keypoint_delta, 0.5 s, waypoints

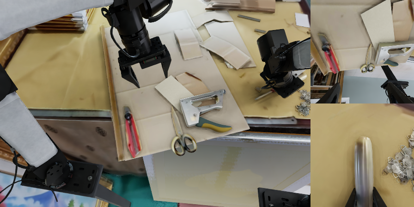R 384 548 392, 55 78 29, 44 2 -90, 23. L -39 401 325, 20 97 -15, 96 -16 24, 74. Camera 562, -6 85 53, 100 7 0

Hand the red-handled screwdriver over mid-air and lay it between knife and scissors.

R500499497510503472489501514 L514487509508498513500505513
